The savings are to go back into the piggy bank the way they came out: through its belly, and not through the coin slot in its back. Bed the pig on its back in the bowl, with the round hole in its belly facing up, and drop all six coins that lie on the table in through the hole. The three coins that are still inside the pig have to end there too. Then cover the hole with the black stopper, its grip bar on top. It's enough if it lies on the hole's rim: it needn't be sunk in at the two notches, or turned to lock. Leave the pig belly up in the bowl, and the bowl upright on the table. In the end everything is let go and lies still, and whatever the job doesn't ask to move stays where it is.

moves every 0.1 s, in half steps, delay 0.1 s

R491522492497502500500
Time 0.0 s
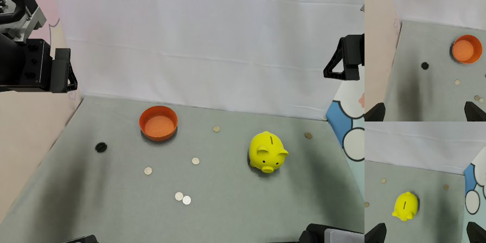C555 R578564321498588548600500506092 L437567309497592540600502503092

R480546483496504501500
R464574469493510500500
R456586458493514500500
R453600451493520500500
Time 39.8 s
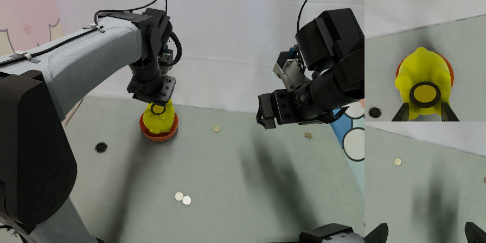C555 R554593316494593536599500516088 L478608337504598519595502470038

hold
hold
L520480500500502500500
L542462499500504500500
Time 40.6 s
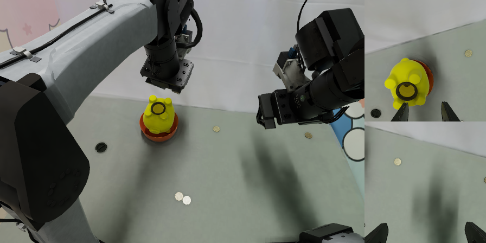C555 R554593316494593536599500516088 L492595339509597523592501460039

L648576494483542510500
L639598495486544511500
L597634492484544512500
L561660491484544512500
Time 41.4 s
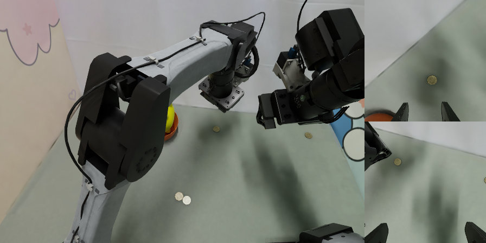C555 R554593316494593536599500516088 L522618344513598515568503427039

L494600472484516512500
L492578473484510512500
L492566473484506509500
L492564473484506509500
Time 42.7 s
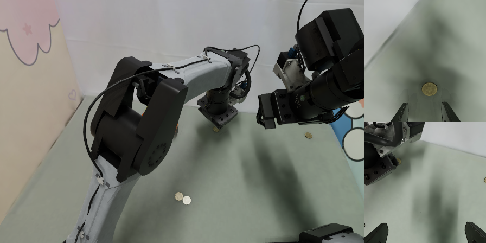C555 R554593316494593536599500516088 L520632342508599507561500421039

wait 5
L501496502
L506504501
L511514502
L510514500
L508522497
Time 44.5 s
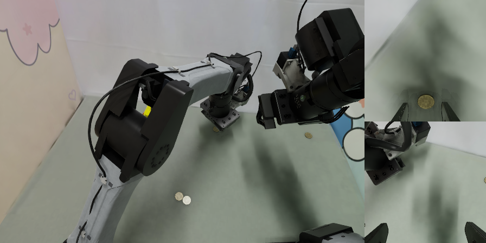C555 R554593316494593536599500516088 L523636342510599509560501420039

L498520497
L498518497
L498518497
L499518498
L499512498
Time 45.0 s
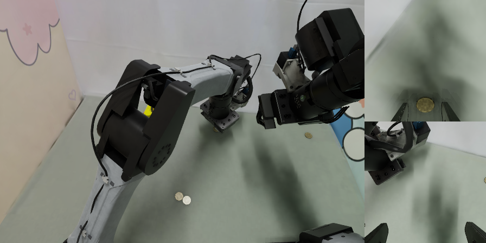C555 R554593316494593536599500516088 L523637342509599508560501420039

L500504500
hold
hold
L500500500500500500472
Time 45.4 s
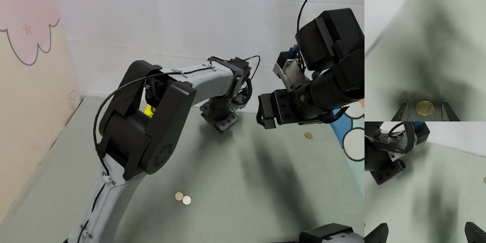C555 R554593316494593536599500516088 L523638342508599507561500421039

L500500500500500500472
L500500500500500500487
L500500500500500500491
L500500500500500500491
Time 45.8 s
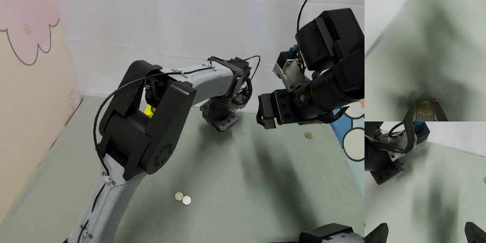C555 R554593316494593536599500516088 L523638342508599507561500421021

L500500500500500500491
L500474500500496500490
L500446500502492499490
L498402504503482498490
L500356513511472494490
L498318527519464488490
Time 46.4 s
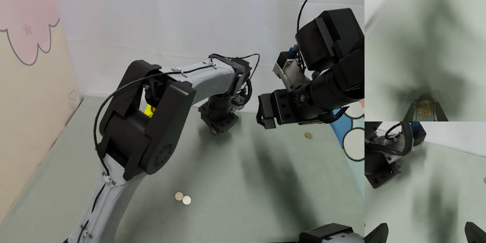C555 R554593316494593536599500516088 L521635338504600501565498424021

L487296530523460488490
L450300530528458487490
L413320531528456487490
L369368526523454490490
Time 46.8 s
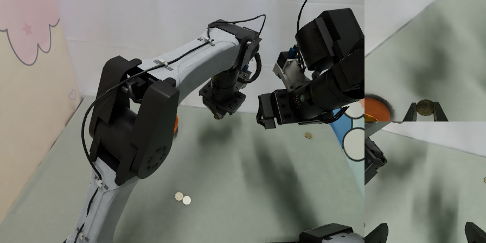C555 R554593316494593536599500516088 L519614338506600505576499436021

L340410523518452494490
L337452513514456499490
L349472509514462499490
L374484505514468499490
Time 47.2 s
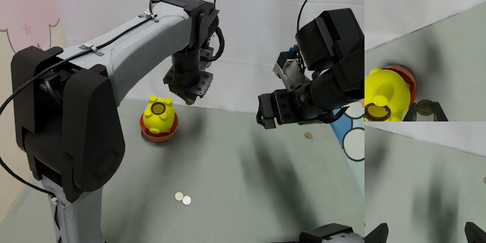C555 R554593316494593536599500516088 L497605339507599512590499456021

L390490503513472498490
L418494501512480499490
L440498500510488500490
L463486501510494500490
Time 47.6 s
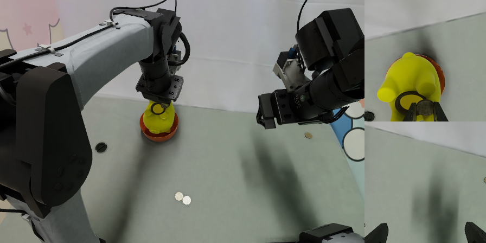C555 R554593316494593536599500516088 L482610338506599514595499469021

L476472501511496502490
L480464503513498500490
L481464504513498500490
L482464503511498502490
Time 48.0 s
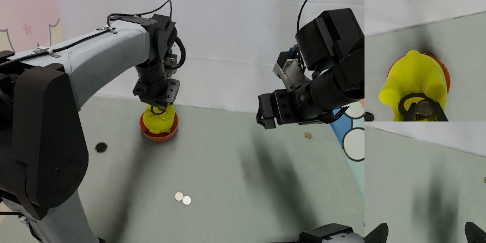C555 R554593316494593536599500516088 L481612338506599514595499470021

L481464504511498502490
L485468504510498500490
L488478504506500501490
L494492502
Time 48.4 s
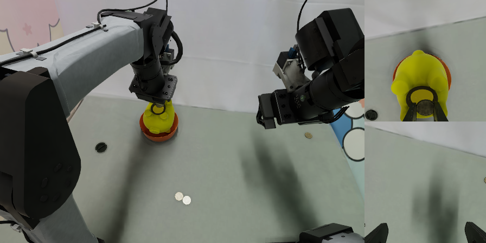C555 R554593316494593536599500516088 L479608338506598518596500471021

hold
hold
hold
L500502500500500500519
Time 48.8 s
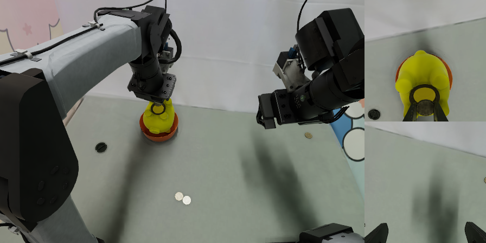C555 R554593316494593536599500516088 L479608338506598519596500470021

L501502502500500500519
L501502502500500500513
hold
hold
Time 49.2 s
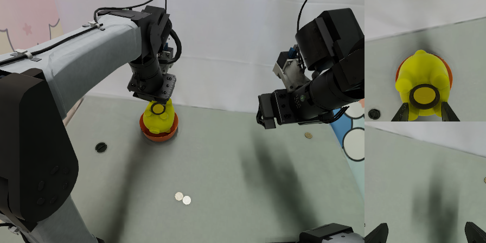C555 R554593316494593536599500516088 L479608338505598519596500470039

hold
L507484482500504500500
L512466463498510501500
L518458441498528504500
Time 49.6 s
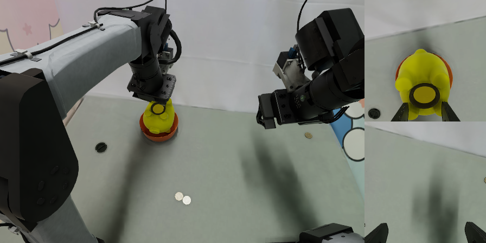C555 R554593316494593536599500516088 L478608337505598517595500470039

L528452434504544505500
L536462418505562506500
L537480399497572510500
L535496391494580512500
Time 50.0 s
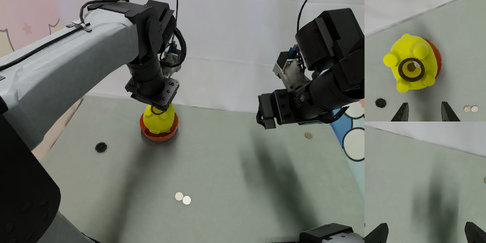C555 R554593316494593536599500516088 L480600328505598517587504451039

L535502393494582512500
L535512393494584512500
L535520393493584510500
L530538397493584510500
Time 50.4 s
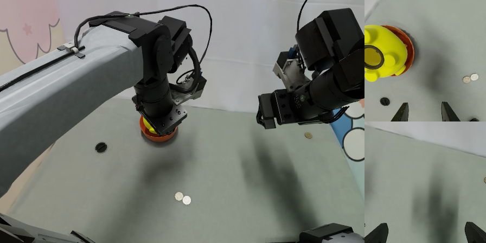C555 R554593316494593536599500516088 L485600315504599512560507421039

L526552402491582512500
L523570420493582510500
L522582436494582509500
L515592444493582510500
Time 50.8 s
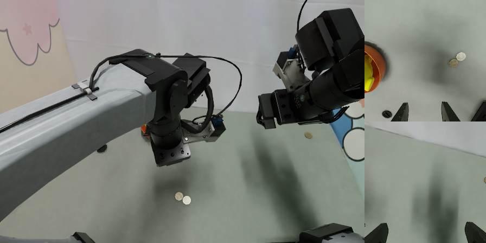C555 R554593316494593536599500516088 L489608304501600506523506403039

L512594446491584512500
L511590449491580512500
L509592448491576514500
L505582451490562513500
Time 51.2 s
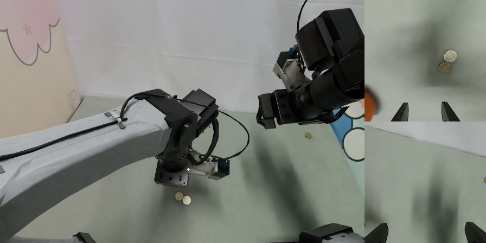C555 R554593316494593536599500516088 L493621300499600505483505402039

L502568453491548512500
L500544467493530508500
L499528476494516505500
L498520484495508504500
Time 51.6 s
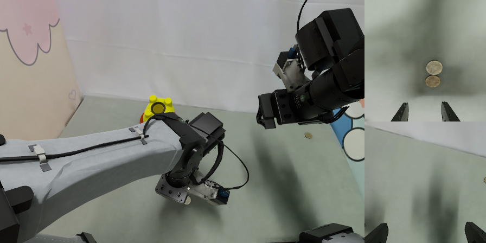C555 R554593316494593536599500516088 L495629296496600503461501408039

L498518484495506504500
L498518484495506504500
L498518484494504502500
L498514487494502502500
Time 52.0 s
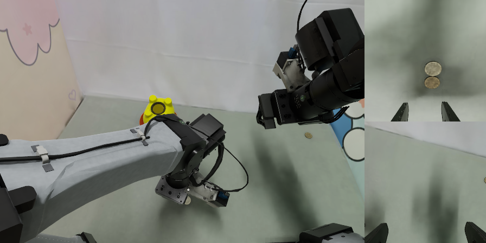C555 R554593316494593536599500516088 L495630296495600503459501409039

L500508490
L502504493
L502502496
L503502498
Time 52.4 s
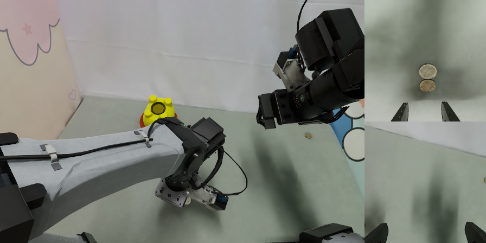C555 R554593316494593536599500516088 L495631295494600502458499409039

hold
hold
L502508496
L504516495
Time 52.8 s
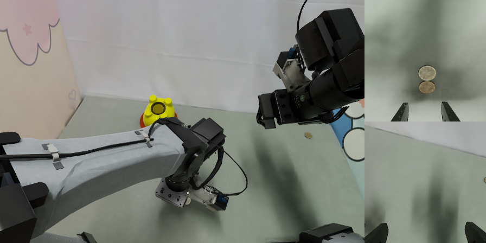C555 R554593316494593536599500516088 L495632294495600501458499409039

L504520492
L501514492
L501512494
L500514497
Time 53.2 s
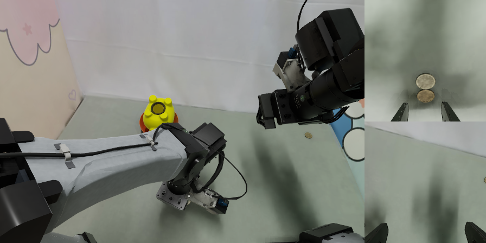C555 R554593316494593536599500516088 L496634294495600501457499410039

L500518497
L498516497
L499510498
L499504498
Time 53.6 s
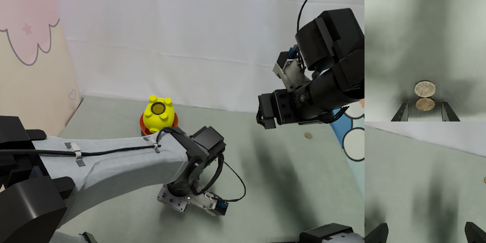C555 R554593316494593536599500516088 L496637293495600501457499410039

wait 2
L500504500
L499506498
L499504498
L499506498
